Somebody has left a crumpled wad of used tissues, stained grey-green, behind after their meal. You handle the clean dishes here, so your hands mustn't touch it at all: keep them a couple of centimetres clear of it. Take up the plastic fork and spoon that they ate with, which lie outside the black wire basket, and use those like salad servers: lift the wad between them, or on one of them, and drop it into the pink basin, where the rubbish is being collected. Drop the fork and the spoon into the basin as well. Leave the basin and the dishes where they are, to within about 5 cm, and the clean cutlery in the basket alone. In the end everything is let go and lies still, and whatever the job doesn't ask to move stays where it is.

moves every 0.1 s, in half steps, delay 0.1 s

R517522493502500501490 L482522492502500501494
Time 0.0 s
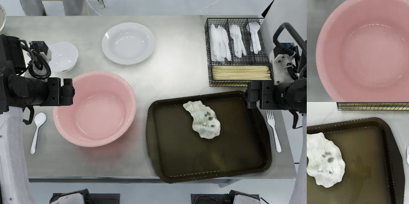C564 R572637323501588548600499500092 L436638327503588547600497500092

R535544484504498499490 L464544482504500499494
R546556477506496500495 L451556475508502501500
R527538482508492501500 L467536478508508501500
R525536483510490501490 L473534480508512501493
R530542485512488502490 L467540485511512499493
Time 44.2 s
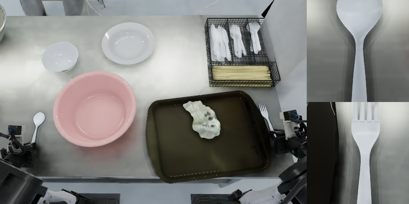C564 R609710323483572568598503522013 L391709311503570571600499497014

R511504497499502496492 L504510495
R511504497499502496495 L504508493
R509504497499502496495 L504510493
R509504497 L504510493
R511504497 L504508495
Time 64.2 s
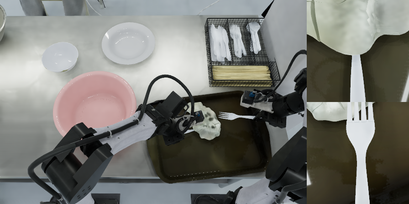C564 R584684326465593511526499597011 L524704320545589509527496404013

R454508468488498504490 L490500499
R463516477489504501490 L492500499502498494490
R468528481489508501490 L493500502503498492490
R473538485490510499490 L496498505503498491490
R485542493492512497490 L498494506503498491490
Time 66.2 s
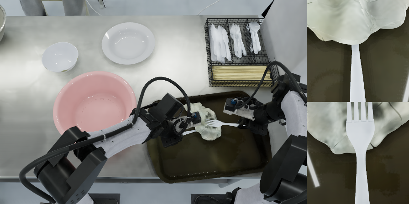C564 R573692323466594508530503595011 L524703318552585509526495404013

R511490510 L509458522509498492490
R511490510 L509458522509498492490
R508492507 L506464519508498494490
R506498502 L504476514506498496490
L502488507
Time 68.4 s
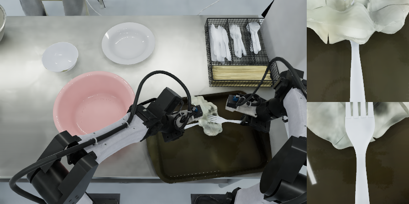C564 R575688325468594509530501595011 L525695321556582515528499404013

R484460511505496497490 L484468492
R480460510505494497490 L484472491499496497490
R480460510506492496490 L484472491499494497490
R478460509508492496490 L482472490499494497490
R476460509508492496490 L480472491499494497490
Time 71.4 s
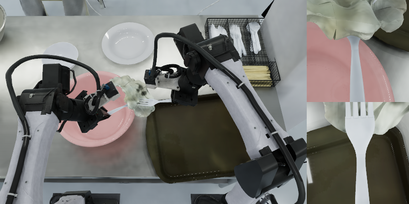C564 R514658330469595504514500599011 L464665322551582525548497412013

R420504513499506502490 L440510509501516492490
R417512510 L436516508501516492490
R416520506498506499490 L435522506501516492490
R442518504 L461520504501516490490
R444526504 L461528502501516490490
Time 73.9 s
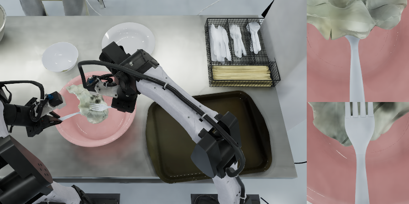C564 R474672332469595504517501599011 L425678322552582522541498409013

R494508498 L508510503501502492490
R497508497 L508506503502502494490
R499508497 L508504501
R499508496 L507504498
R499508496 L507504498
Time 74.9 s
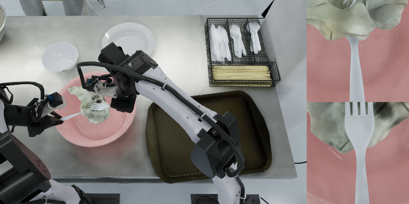C564 R473673332469595505517500598011 L426680323555581522540497408013

hold
hold
hold
R498494499500500513490 L503498499496498505490
R496490499502502526490 L504496499494498511490
R504480495501504530490 L503496497490494518490
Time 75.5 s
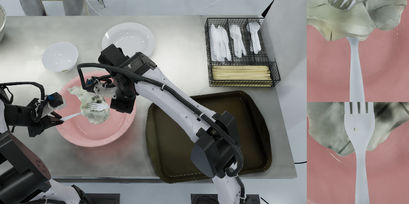C564 R472676332467594505517500599011 L425680323554581521540497408013

R507458492502506532490 L508492496489494521490
R508452494503506528490 L508488494484490524490
R510460495501506523490 L503490491480488529490
R515464499502506520490 L499494489475484532490
R518464504503506518490 L493494489473482535490
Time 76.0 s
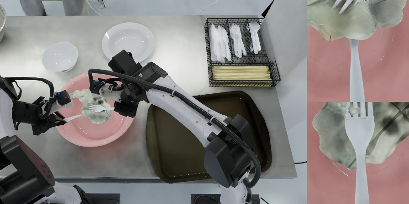C564 R472676331454588506518503598011 L428680322546588515542493410013

R517460506505506516490 L489492490476482534490
R515456507506508515490 L484490491480484534490
R511458510508512515490 L483486501491488527490
R507462517508514515490 L484484509500490519490
R499474527506520513490 L487484527513494506490
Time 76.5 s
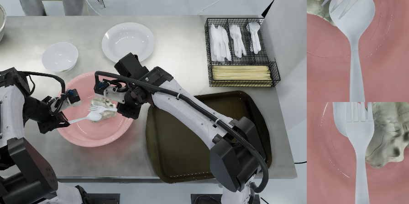C564 R473677331449586507520504598011 L430682321536593505549486414013

R494486536506526513490 L492484542521496494490
R492496544505530510490 L499484554529498482490
R494510544503534505490 L505488561534498475490
R498506537501526503533 L500490544525500483532
R507506523499520497533 L499492521514500490532
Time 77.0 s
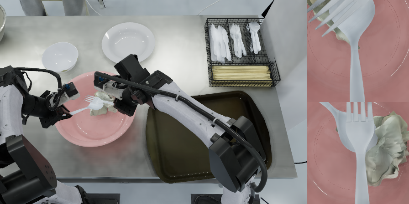C564 R469678336445582517532502595016 L431681329544588519550494414018

R508496515501512498522 L496494507505502497521
R506488513502508501500 L491500503
R506486513504506501500 L489502501
R506486513504506501500 L487502500500500506500
R509474509504506501500 L484488497500498506500
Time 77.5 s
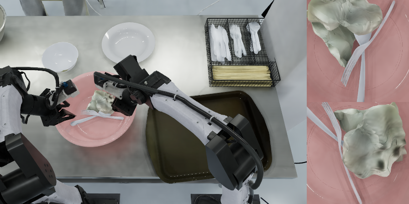C564 R470680338446582518536503593042 L432680331549584523549495413043

R515462505 L480474496
R519448500 L475460494500500506500
R521430501507502504500 L471450492502500507500
R525410502510504508500 L465448490502496507500
R530396506514508509500 L464448488502490507500
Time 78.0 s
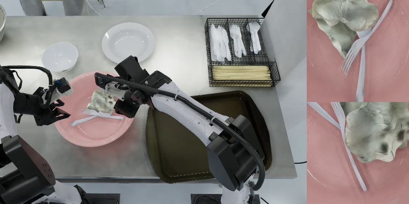C564 R473680335450585515538505592042 L429674329548584523551495414043

R537392504514514509500 L457446484502480507500
R542396501513518506500 L454442478503472505500
R547400499511524504500 L453436476503464505500
R549404498511526504500 L454430474504458508500
R534422505513520506500 L472446482504468506500
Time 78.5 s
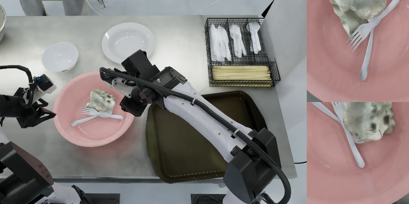C564 R480668332453586521546503589042 L420666326544584531563495423043

R520438511513514506500 L487464489501480504500
R511456510509508505500 L498478493499490502500
R509464509507506504500 L499480496499494502500
R508462509506504506500 L499482496501494504500
R506462508508504507500 L499482497501494504500
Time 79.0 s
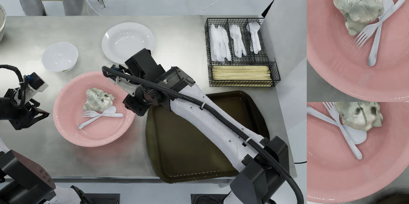C564 R483664332454585526551502586042 L418662324540584535570496429043

R504466508506502506500 L499484497
R503474503505500504500 L499488497
R501486503 L499494497
hold
hold
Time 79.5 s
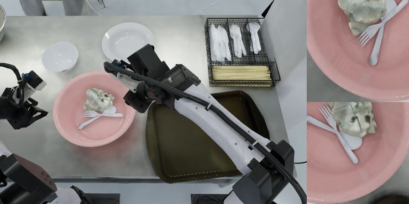C564 R484659333453583529552500585042 L417660324538585537572498430043

hold
hold
hold
hold
hold
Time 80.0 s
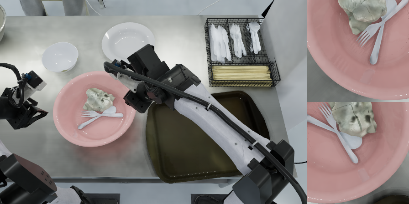C564 R484659333453583529552500585042 L417660324538585536572498431043

hold
hold
hold
hold
hold
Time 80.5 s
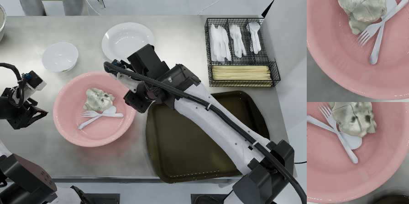C564 R484659333453583529552500585042 L417660324538585536572498431043

hold
hold
hold
hold
hold
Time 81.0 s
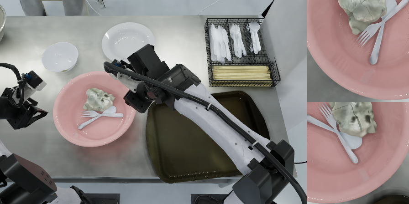C564 R484659333453583529552500585042 L417660324538585536572498431043

done
